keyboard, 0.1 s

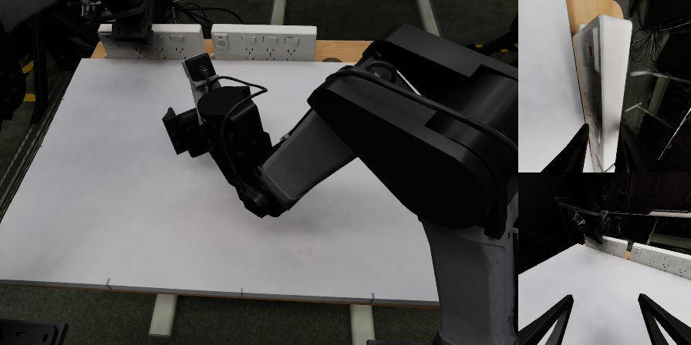R -114 453 456, -43 23 87, 89 -1 45, 91. L -249 481 698, 3 85 52, 5 -52 85, 44. Camera 552, -3 82 57, 100 4 0

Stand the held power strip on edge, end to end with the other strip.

L> z3
